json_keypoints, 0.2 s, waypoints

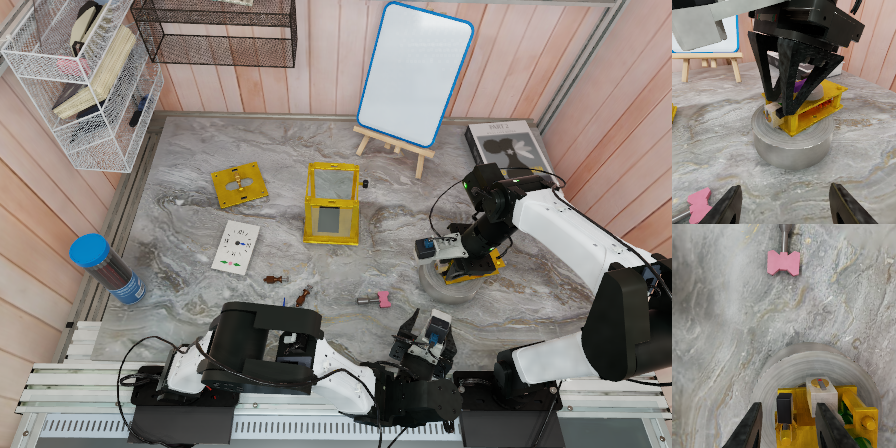R 214 -199 110, -6 30 -95, 98 18 -1, 32. L 107 -156 105, 90 -41 -16, -41 -91 0, 56. Camera -151 41 839, 54 -2 -84, 1 -100 2
{"right": {"points": [221.7, -235.3, 223.8, 188.8, -204.1, 109.7, 240.1, -194.5, 109.4]}, "left": {"points": [-1.1, -107.0, 124.1, 91.2, -190.4, 104.6, 122.5, -120.8, 104.6]}}

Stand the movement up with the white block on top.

{"right": {"points": [222.2, -250.1, 262.5, 189.7, -218.9, 148.2, 241.2, -209.1, 148.3]}, "left": {"points": [6.0, -103.1, 126.6, 99.9, -179.6, 105.0, 123.8, -130.8, 104.4]}}
